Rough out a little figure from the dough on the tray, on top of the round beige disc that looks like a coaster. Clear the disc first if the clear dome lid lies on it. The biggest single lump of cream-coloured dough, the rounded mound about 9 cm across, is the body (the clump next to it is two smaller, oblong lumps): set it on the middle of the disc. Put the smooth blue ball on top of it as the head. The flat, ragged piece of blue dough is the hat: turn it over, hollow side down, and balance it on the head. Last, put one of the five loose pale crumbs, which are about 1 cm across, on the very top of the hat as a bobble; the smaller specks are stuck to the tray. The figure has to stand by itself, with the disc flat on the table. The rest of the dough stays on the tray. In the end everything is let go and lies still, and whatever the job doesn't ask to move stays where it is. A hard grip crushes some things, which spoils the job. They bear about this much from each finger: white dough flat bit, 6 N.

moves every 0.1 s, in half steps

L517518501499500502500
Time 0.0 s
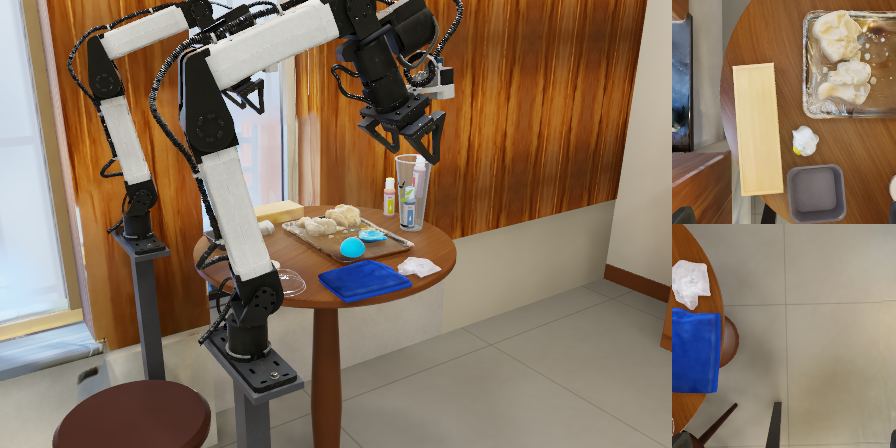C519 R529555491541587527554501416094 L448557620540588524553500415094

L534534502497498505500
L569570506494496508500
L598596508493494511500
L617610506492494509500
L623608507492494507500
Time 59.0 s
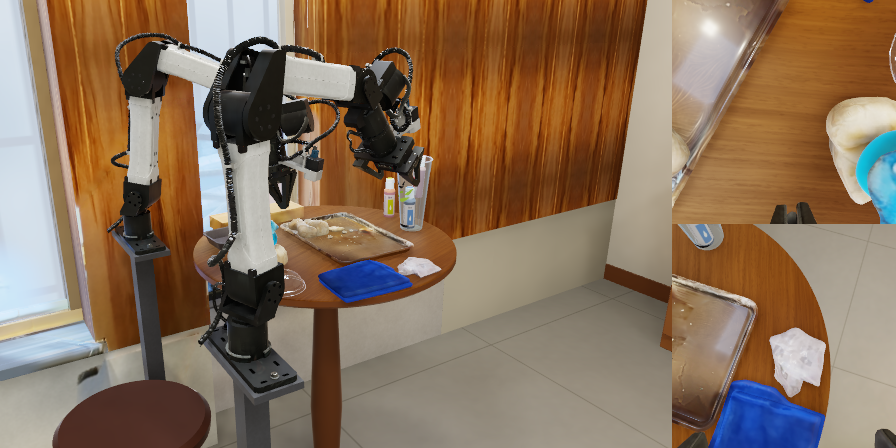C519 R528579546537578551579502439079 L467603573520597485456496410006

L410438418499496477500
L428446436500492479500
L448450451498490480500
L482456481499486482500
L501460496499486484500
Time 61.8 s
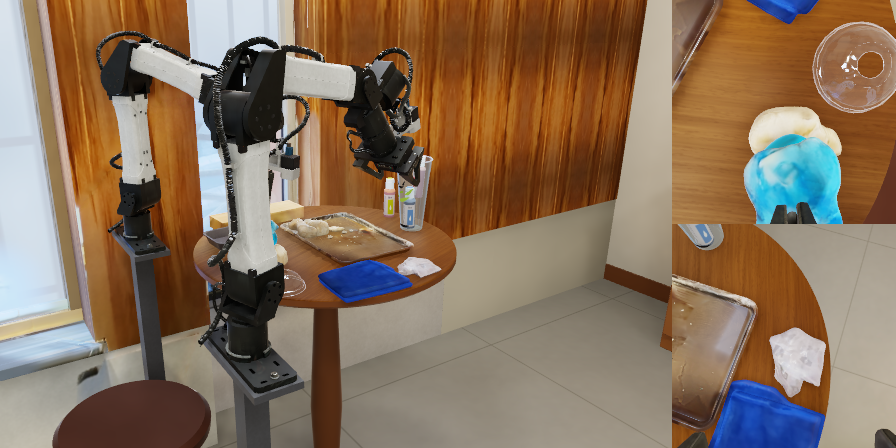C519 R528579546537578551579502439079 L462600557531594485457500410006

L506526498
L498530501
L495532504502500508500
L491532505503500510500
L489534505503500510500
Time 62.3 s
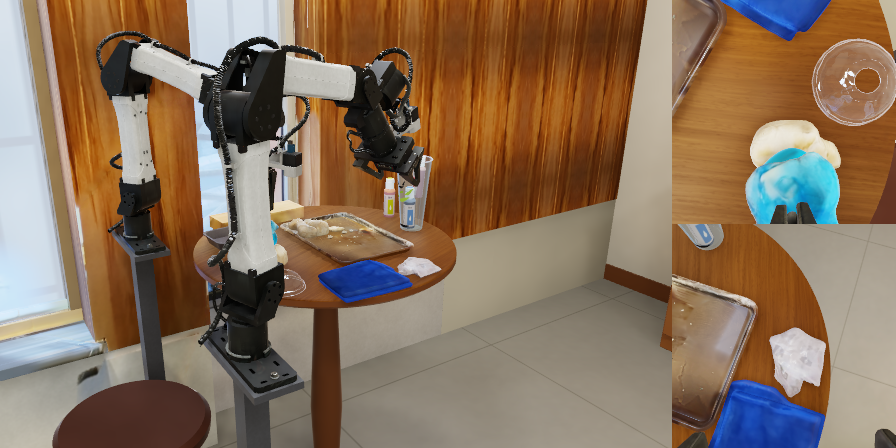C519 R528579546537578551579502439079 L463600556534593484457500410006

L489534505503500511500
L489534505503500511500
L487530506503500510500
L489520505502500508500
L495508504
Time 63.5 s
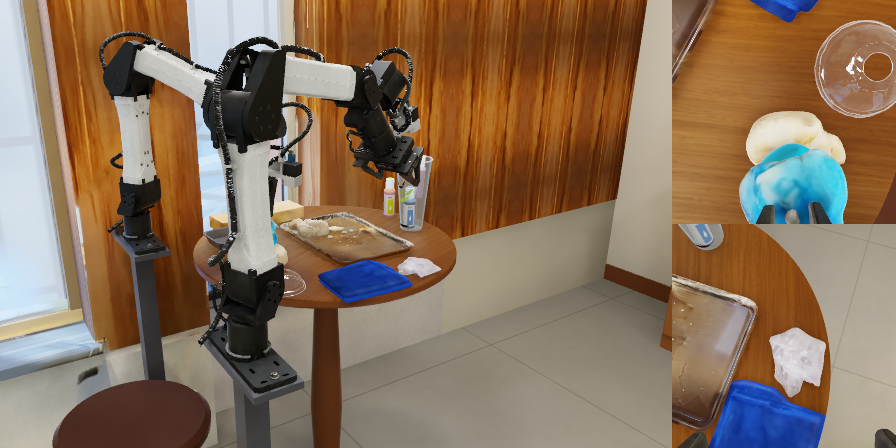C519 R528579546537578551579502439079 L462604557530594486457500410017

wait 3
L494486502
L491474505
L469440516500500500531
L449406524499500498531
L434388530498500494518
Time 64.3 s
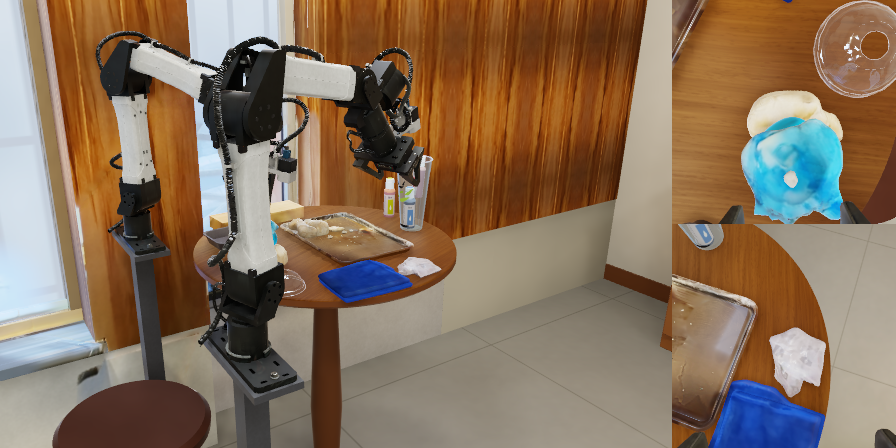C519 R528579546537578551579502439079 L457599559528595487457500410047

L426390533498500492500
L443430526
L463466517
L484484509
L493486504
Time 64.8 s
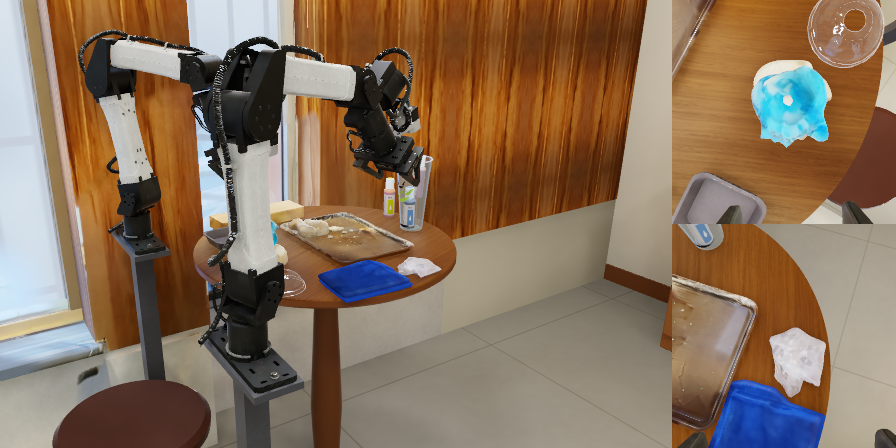C519 R528579546537578551579502439079 L450589563529595486457500410049

L497484503
L499484502
L501484502
L502486499
L500490500
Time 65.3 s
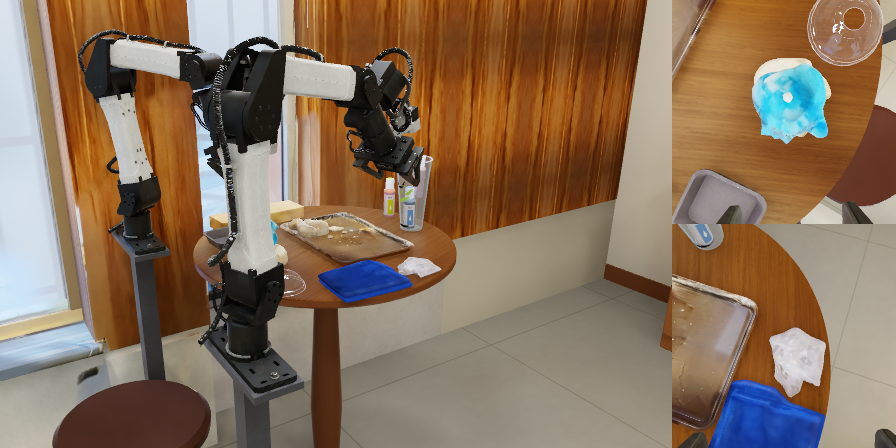C519 R528579546537578551579502439079 L449588563529595486457500410049

L500492500
L500494500
hold
hold
hold
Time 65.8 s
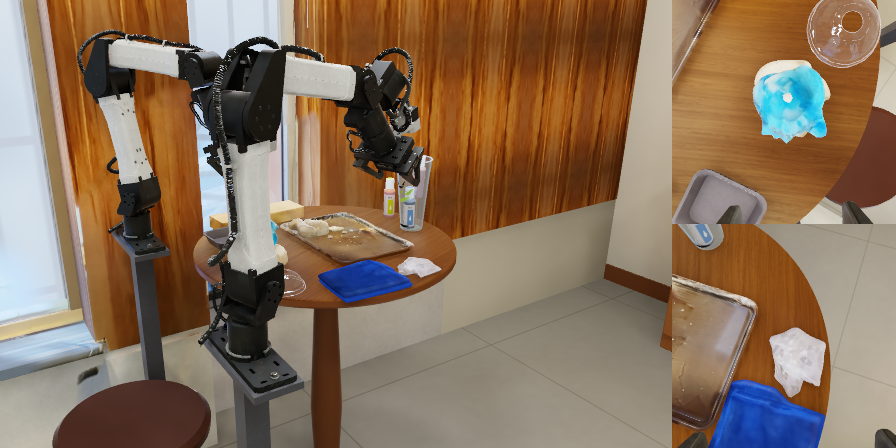C519 R528579546537578551579502439079 L449587563530594486457500410049

hold
hold
hold
hold
hold
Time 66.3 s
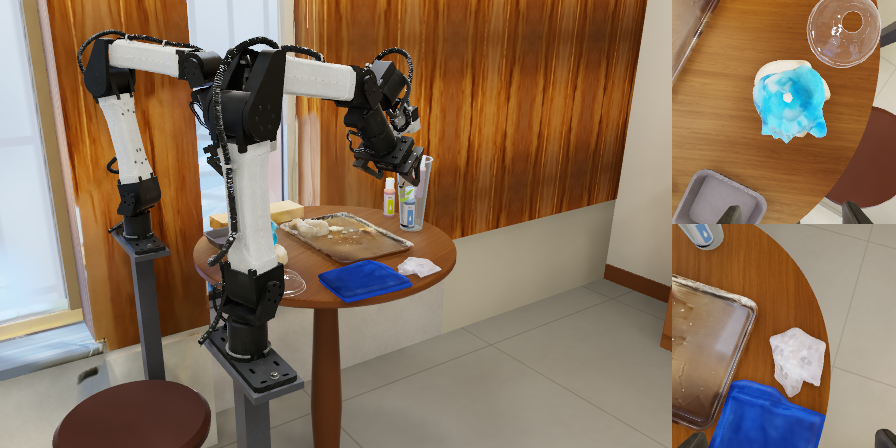C519 R528579546537578551579502439079 L449587563530594486457500409049

hold
hold
hold
hold
hold
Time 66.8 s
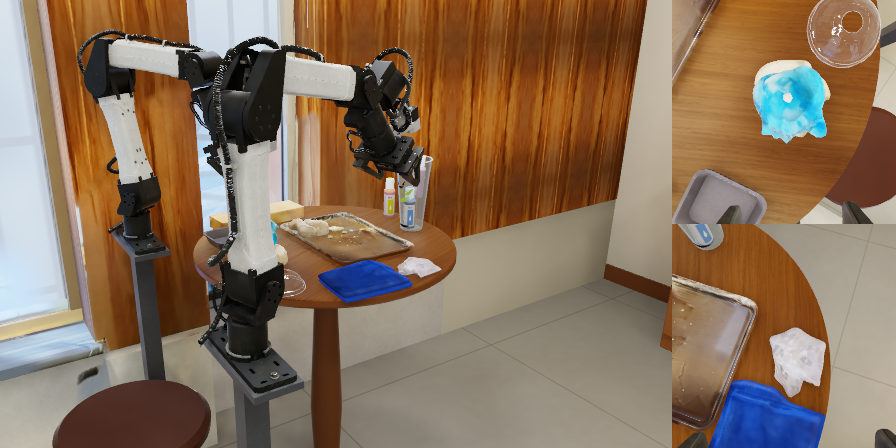C519 R528579546537578551579502439079 L449587563530594486458500409049

done
